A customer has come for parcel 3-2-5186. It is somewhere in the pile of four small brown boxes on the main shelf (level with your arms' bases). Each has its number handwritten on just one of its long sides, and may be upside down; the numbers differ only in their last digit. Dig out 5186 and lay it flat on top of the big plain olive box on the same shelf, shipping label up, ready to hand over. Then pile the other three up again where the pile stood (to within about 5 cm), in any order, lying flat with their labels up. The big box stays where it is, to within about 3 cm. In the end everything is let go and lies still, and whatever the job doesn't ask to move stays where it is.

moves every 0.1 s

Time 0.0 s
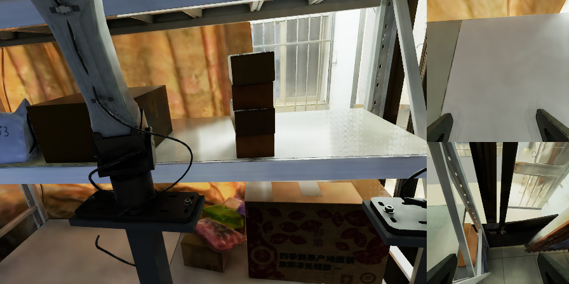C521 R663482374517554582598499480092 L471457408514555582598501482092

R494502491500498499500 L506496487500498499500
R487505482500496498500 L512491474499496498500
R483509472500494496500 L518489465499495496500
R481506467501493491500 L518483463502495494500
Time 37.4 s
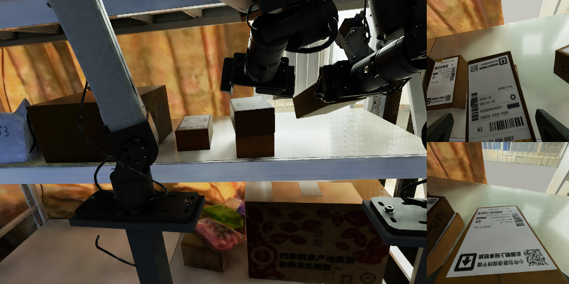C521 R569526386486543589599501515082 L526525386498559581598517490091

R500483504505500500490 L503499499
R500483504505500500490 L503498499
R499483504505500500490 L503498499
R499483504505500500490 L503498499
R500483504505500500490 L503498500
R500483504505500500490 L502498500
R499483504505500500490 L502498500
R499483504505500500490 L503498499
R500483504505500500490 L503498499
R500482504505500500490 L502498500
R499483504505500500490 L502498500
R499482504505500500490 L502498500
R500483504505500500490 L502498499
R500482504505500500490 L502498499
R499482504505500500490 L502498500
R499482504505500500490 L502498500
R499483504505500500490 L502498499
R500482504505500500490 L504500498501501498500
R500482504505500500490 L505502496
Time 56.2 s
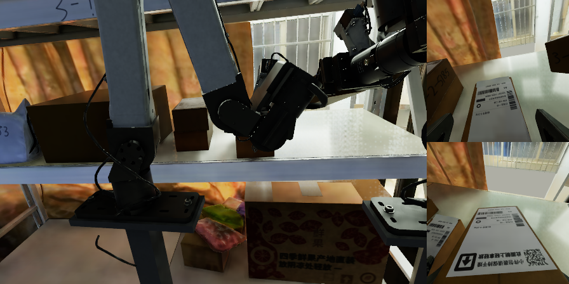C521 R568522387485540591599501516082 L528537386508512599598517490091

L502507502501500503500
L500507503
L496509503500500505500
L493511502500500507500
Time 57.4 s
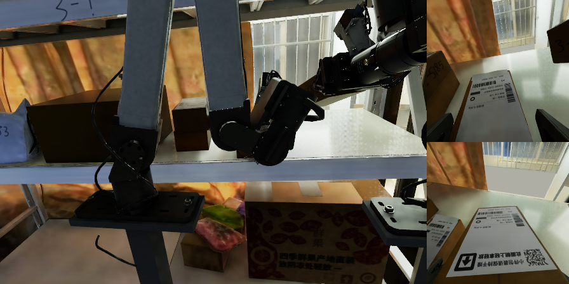C521 R568522387485540591599501516082 L528543387507510599598516491091

L493516500499500500500
L500500500500500500500
L500500500500500500500
L502497500
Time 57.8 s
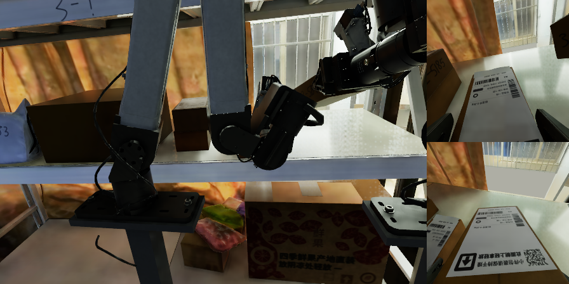C521 R568522387485540591599501516082 L528544387506510599598517492091

L502497500
L502498500
L502498500
L500501500500500497500
L499504500500500495500
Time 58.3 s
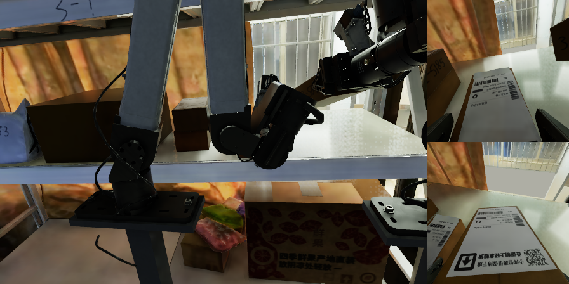C521 R568522387485540591599501516082 L528544387507509599599514492091

L497507499500500495500
L496511499499499497500
L495513499498500497500
L496512498499500495500
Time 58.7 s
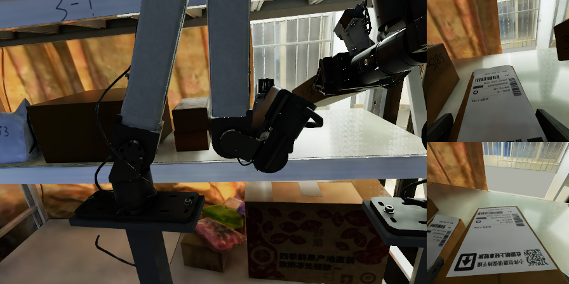C521 R568522387485540591599501516082 L528545388506509599599510493091

L498511498499500494500
L497512498499500496500
L498511498499500495500
L498512498499500495500
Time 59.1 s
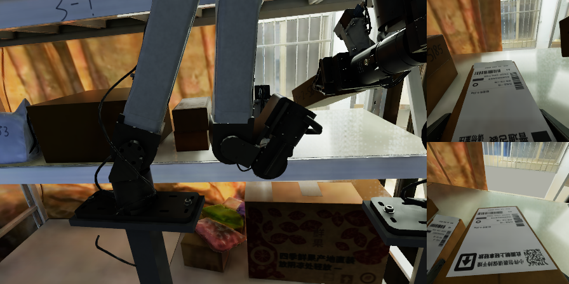C521 R568522387485540591599501516082 L527548387505510599600505494091

L499511498499500494500
L500509498499500495500
L501505498500500496460
L501503498500500497460
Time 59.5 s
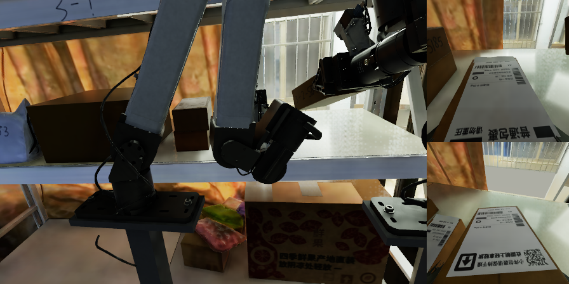C521 R568522387485540591599501516082 L527550387505510599600501495078

L500503498500500499460
L500503499500500499460
L500503499500500499460
L500503499
L500503498
L500503498
L500503499
L500503499
L500503498
L501503498
L500503499
L500503499
L500503498
L500503498
L500503499
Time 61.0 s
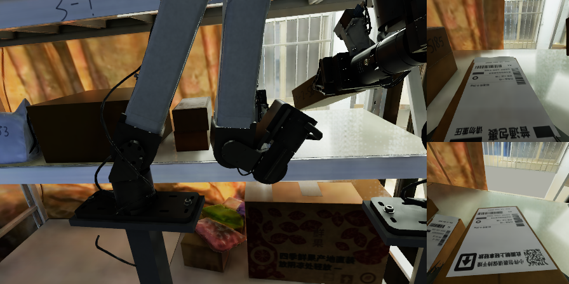C521 R568522387485540591599501516082 L527550387504510599600500496078

L500503499
L500503498
L500503498
L500503499
L500503499
L500503498
L500503498
L500503498
L500503499
L500503499
L500503499
L501503498
L501503498
R500500500500500500506 L499491498500501502506
L498479499501500503500
L499465503502499504500
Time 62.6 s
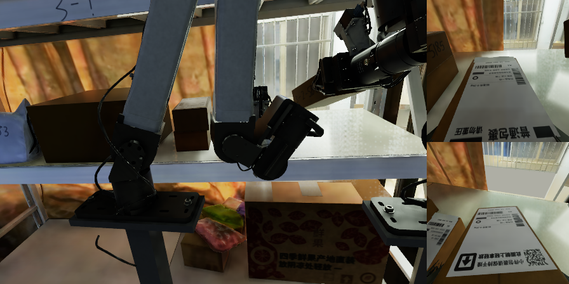C521 R568522387485540591599501516082 L527547387504510599600502495078

L500457508503498504500
L500456511504498507500
L498468510503497509500
L497469511503497512500
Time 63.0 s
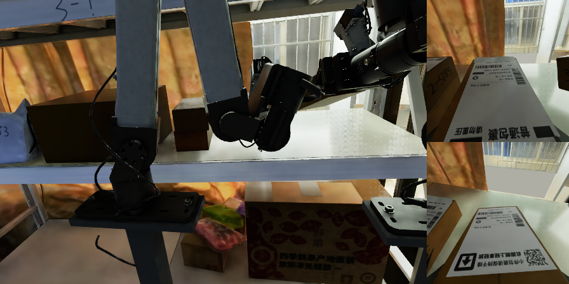C521 R568522387485540591599501516082 L527536390503507600600503497078

L497464513503497512500
L498456517504496511500
L500465513503498509500
R498503503501503500500 L494468514502497511500
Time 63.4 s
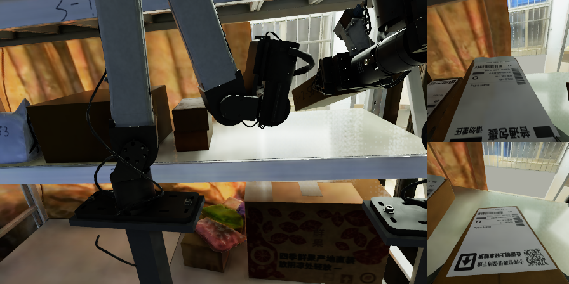C521 R568522387485539591599501516082 L525525395496503600599512503078

R497505505502506500500 L488468516502496511500
R497511505502509500500 L484461519503494509500
R502519502498510500500 L490470514503497507500
R499520501499512500500 L483478513502496506500
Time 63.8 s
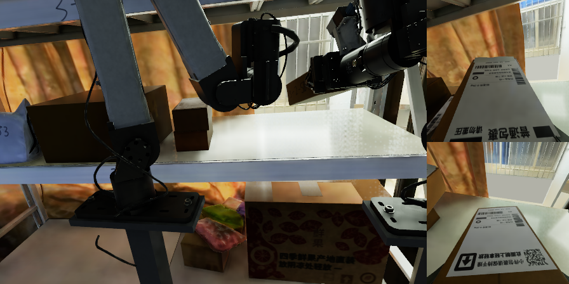C521 R565521390488534593599500513082 L519516400488500599597519512078

R492516503502512501500 L475485515501495506500
R487513503505513502500 L465486517501493504500
R497516501502513500500 L474493511501496504500
R496520498500514500500 L474495510501496503500
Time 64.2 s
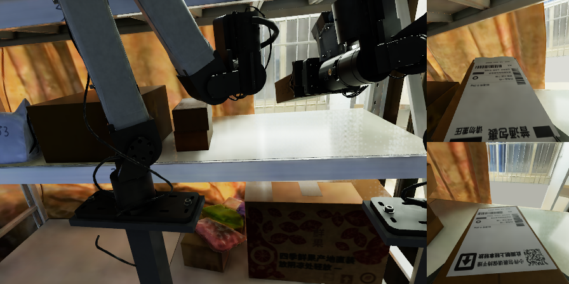C521 R557521391492526596600502508082 L509512405478499598595520522078

R489519497502514500500 L471494512502496502500
R480521496503513501500 L463490514502494500500
R492520496501513499500 L474492510502497500500
R495518495501513499500 L474493508503497499500
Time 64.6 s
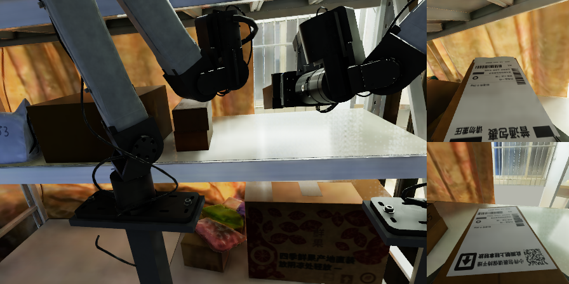C521 R548525391497523597600503503082 L498509409468497595593518532078

R489513495504512501500 L470495509503497499500
R480514494504510501500 L462493510503494499500
R488510496503510500500 L474493507503497499500
R488510496504510500500 L475497506502498500500
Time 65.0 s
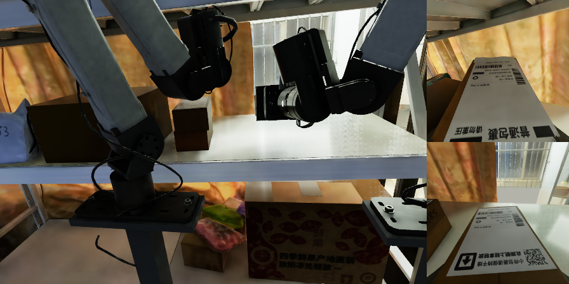C521 R540530389501519598600504498082 L486507412459495591590515542078

R485512494505510501500 L471500507502498500500
R479519492504509499500 L462500507502496499500
R488515493503508499500 L475500505502498499500
R489515494503508499500 L476498503503499498500
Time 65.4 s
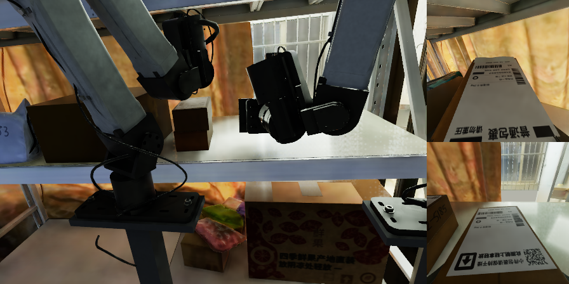C521 R532534387505515599600504495082 L474507414450495587585515550078

R487517493504508499500 L471497503502498497500
R480523491504506499500 L462496502502496496500
R489519492503506498500 L475495501504499496500
R497520494501505497500 L476496500505499492500
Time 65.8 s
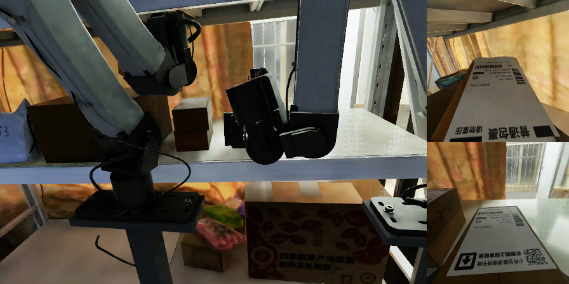C521 R525540386506512599600504493082 L462507415442496582581514558078

R502521496501505497500 L472500499504497490500
R501524496500503496500 L467497498506495487500
R502520496500502496500 L479493500508498488500
R505517496499502495500 L487496500509500489500
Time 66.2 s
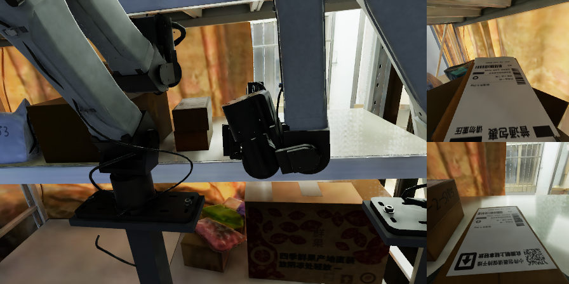C521 R524546385507512599600503492082 L451509413435502576576508564078

R507516496498502494500 L491497500509500490500
R508516495498502493500 L490501498507499490500
R508517495498501493500 L491504497505499492500
R509518495498501493500 L493502497505500493500
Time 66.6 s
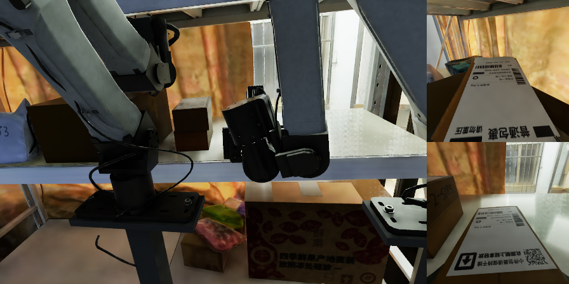C521 R524547385508512599600503492082 L447510412433504574574500567078

R510519495497501491500 L496504498503501495500
R511521494496501490500 L499505498500502497500
R511523494496500489500 L500507499498502498500
R512525494496500489500 L500507498498502499500
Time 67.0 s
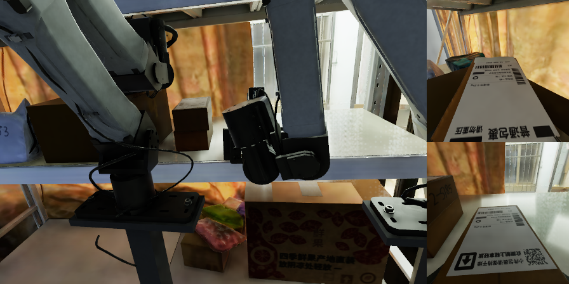C521 R524548385508512599600504492082 L446512411433507574574499567078

R513527494495500487500 L500506498498501499500
R513525494495500487500 L500505498
R512522495495500488500 L500504499
R512520495496500489514 L500503499500501500514
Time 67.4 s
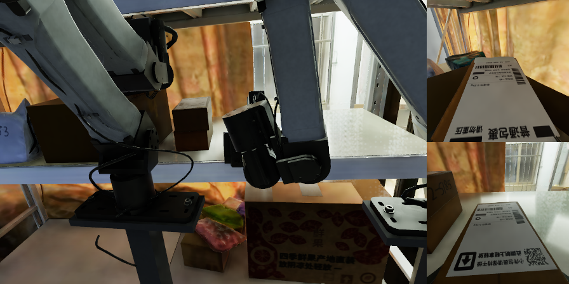C521 R525550385508512599600502492084 L446513411433508574574500567080

R512519495496500489511 L500503500500501500514
R511517496497500490507 L500503499500501500509
R510513496497500492500 L500504499
R510512496497500492500 L500504499
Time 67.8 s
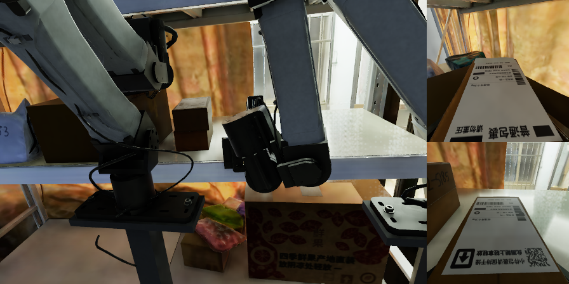C521 R525552385508513599600499492092 L446513411433508574574500567091

R510511496497500493500 L500504499
R510510496498500493500 L500504499
R509510496498500493500 L500504499
R510510496498500493500 L500504499
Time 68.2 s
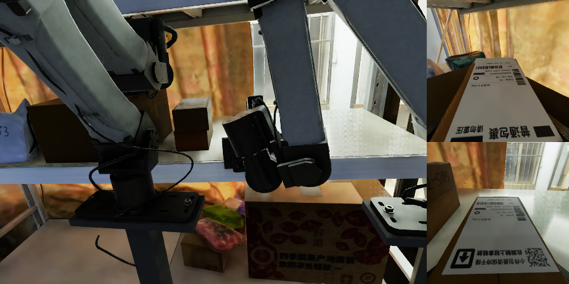C521 R525552385508513599600499492092 L446513411433508574574500567091

R510511496497500493500 L501504499
R510511496497500493500 L501503500
R510511496497500493500
R509510496498500494500
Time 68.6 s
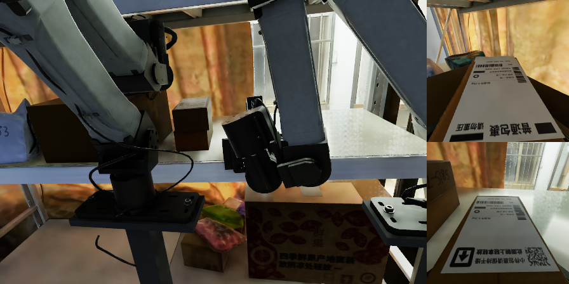C521 R525552384508513599600497492092 L446513411433508574574500567091

R510510497498500494500
R510510497498500494500
R510511496497500494500
R509512496497500493500
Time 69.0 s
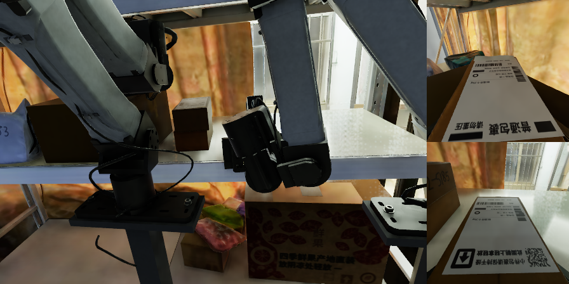C521 R525552385508513599600498492092 L446514411433508574574500567091

R509511496497500493500
R509510496498500494500
R509510496498500495500
R509510497498500495500
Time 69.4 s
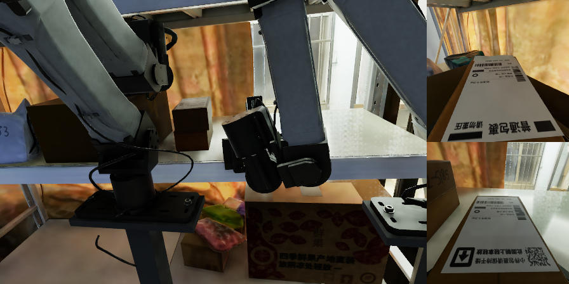C521 R525552384508513599600497492092 L446514411434508574575500567091

R509510497498500494500
R509510496498500494500
R509511496498500494500
R510511496497500494500
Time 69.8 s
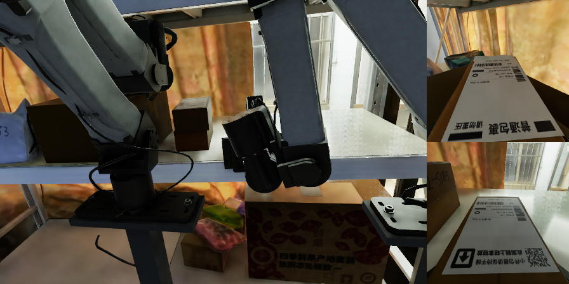C521 R525552385508513599600498492092 L446514411434508574575500567091

R510511496497500493500
R510511496497500494500
R509509496498500495500
R509509497498500495500
R509509497498500495500
R509510496498500495500
R510502496497500493500 L505503491498500500500
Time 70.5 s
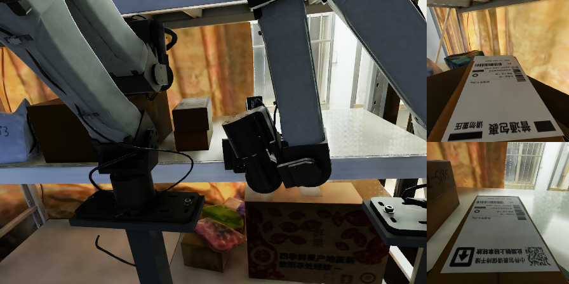C521 R526552384508514599600496492092 L446514410434509574575501567091

R511494496496500491500 L511505482497501500500
R509482497497500493500 L516503477498503500500
R508473497499501496500 L517502475500504500500
R503470498500500499500 L515501476501505500500
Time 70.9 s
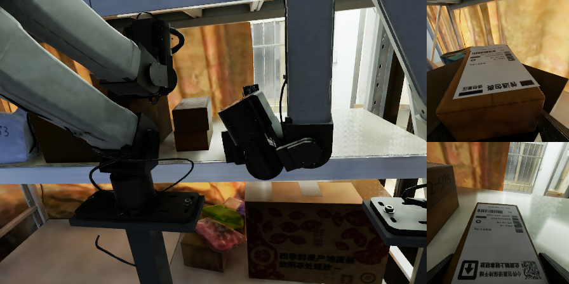C521 R526546384509516598599491493092 L452516404440512579580505560091

R499469500500499501500 L514498477502506499500
R508480500496496502500 L511499479498505504500
R516491501492493502500 L510501481495504508500
R527501505487489500500 L510500484491505511500
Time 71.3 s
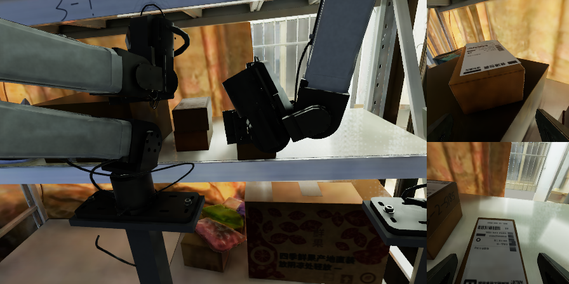C521 R528537385505519598600492497092 L458517397448513584585511551091

R534509509483486498500 L510497486490506513500
R536512510481484499500 L514493491492508510500
R534513509481481499500 L517488495493510507500
R523514504484482499500 L514486498496508504500
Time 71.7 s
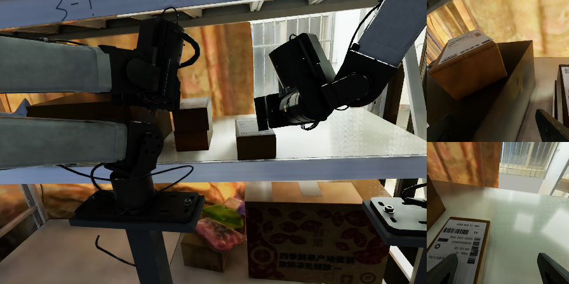C521 R543536391497534594600495505092 L463521394456520588588529537091

R520513501486482500500 L516486500497509501500
R523513499486483500500 L520488501495511499500
R529511499487485500500 L524490502494513498500
R524501502492487501500 L526490503494513495500
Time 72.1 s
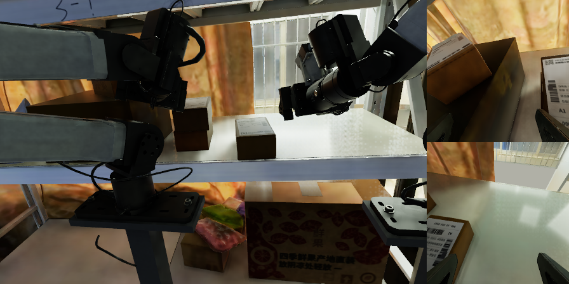C521 R555535395489544589599498513092 L468521394465527590591535524091

R520495504496490501500 L527491502494513494500
R518487507500493502500 L528491502494512493500
R510488506501494501500 L522490502496509493500
R500491504500494501500 L526491501495511490500
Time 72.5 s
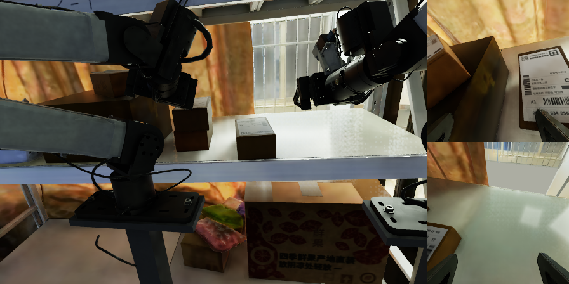C521 R563532398486543589599500516092 L475522394477536590594534510091

R495499500499494500500 L532492499492514488500
R496501499499496500500 L539492498490516485500
R498502499 L541491498490516484500
L532491499493512486500
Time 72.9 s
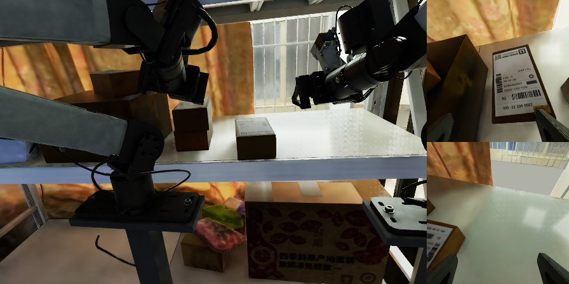C521 R562531398483543588598501519092 L484522393494548588597524493091

L528489501495509487500
L525488503496507488500
L521487504497506490500
L514491504499504493500
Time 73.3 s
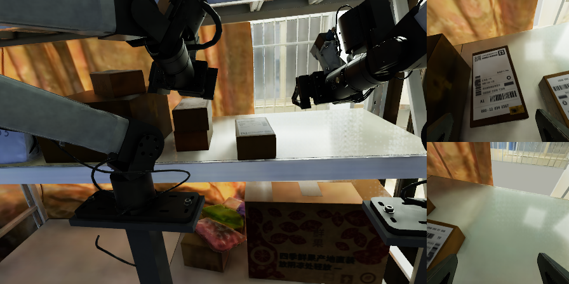C521 R562531398482543588598501520092 L491522393505553584597516484091

L508494504500501495500
L504497504500500497500
L502500504499500499500
L501503503
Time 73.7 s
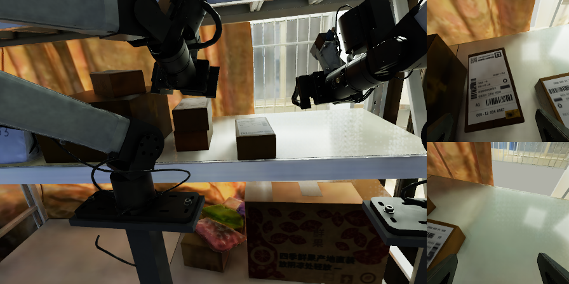C521 R562531398482543588598500520092 L492522395507554584598513484091

L501505503499500501500
L500507502
L499505501
L499503500
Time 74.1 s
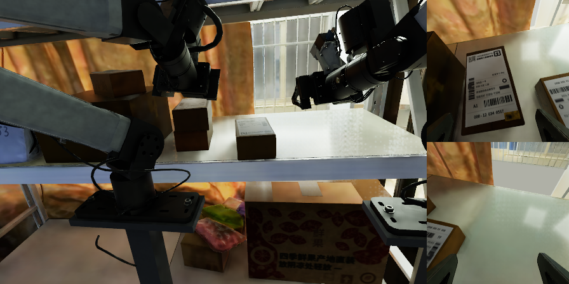C521 R562531397482544588598500520092 L492524395507554584598512484091

hold
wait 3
L500503502
L500505503
L499508503
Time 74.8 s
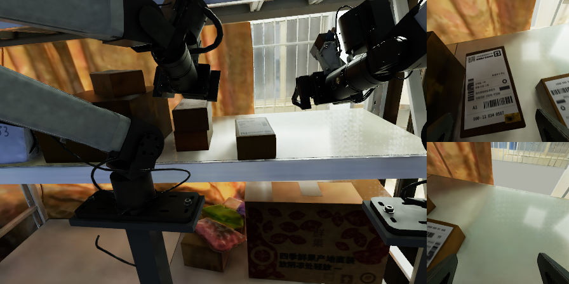C521 R562532397482544588598500520092 L492525396507554584598513484091

L500508503
L500508503
L501509503
L501509502
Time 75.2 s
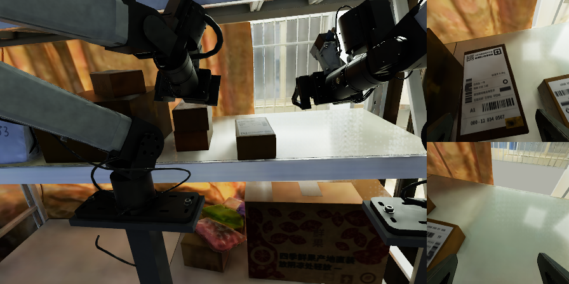C521 R562532397482544588598500520092 L492527397506554584598513484091

L498507502
L495505502
L494504502
L496502501
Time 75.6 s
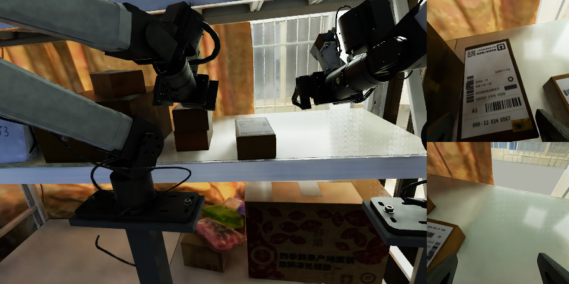C521 R562532397482544588598500520092 L490530398505555583598514485091

L499503501
L501502502
L501504502
L501506503
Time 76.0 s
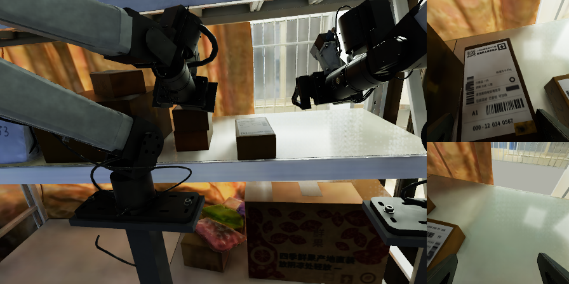C521 R562532397482544588598500520092 L490531399506554584598514484091

L501507503
L501509503
L501507502
L501506502499499498500
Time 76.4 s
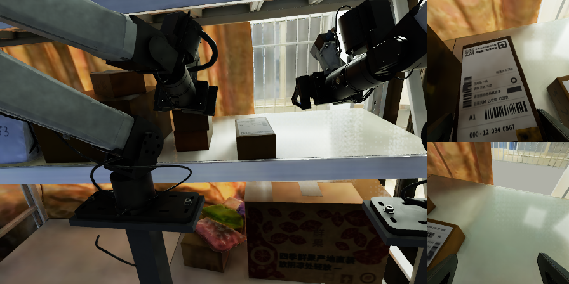C521 R562532397482544588598500520092 L490533400506554584598514485091

L501506502500497495500
L501508503499496493500
L500510503499495492500
L500508502499495492500
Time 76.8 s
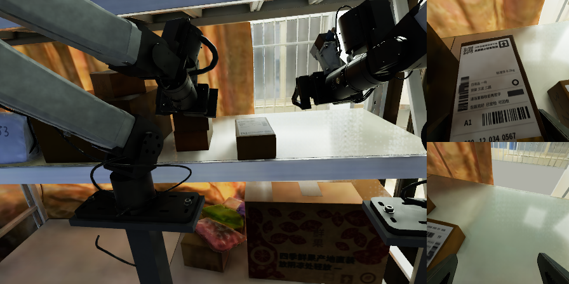C521 R562532397482544588598500520092 L490535401506553584599510487091

L501508501499495492500
L501507502499495492500
L501508502498495492500
L500509502498495492500
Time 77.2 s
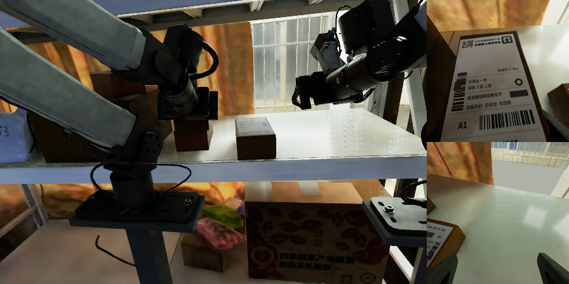C521 R562532397482544588598500520092 L490538402505554584600504491091

L501508502499495492500
L501505501499496494460
L500503500499497496460
L500501500499498497460
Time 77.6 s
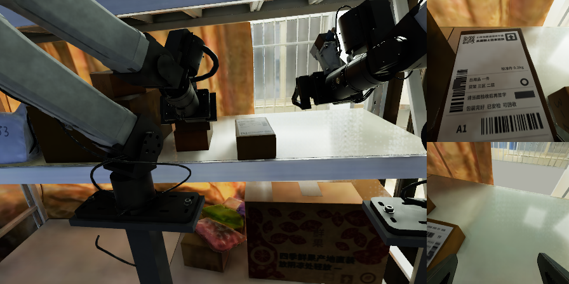C521 R562532397482544588598500520092 L490539403505554584600500494082

L501501500499499497460
L501500500499499497460
hold
hold
